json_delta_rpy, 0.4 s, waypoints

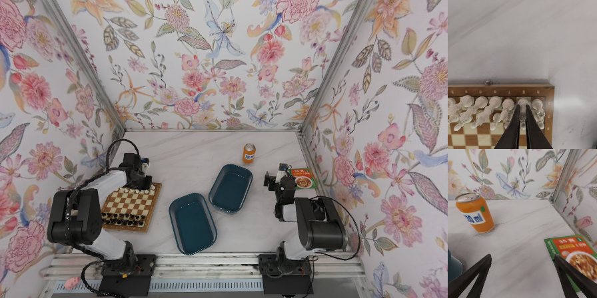R 369 -328 89, 94 -10 -34, -9 -99 4, 95. L 334 311 45, 34 -3 -94, -8 -100 0, 9. Camera -120 -60 882, 63 -1 -77, 0 -100 1

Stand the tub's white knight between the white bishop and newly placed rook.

{"right": {"position": {"x": 0.1, "y": 0.1, "z": 0.2}, "rotation": {"roll": 0.1, "pitch": -0.1, "yaw": 0.0}}, "left": {"position": {"x": -1.1, "y": 0.2, "z": -2.9}, "rotation": {"roll": 0.0, "pitch": 1.0, "yaw": 0.0}, "grip": 0.07}}
